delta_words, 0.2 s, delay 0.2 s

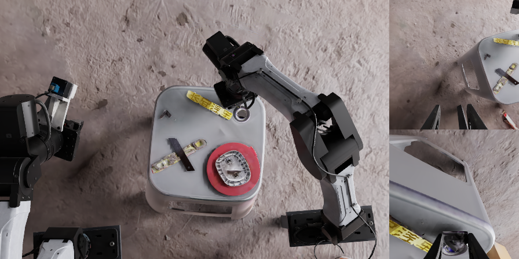R 109 1047 286, 7 100 -4, 92 -5 40, 32. L -250 833 179, 19 84 52, 94 0 -35, 34. Camera 1065, 0 98 19, 100 0 0

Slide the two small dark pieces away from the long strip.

R left 12 down 2 away 4 tipaway 1 ccw 2 tipleft 4 close 4 L tipaway 0 open 2
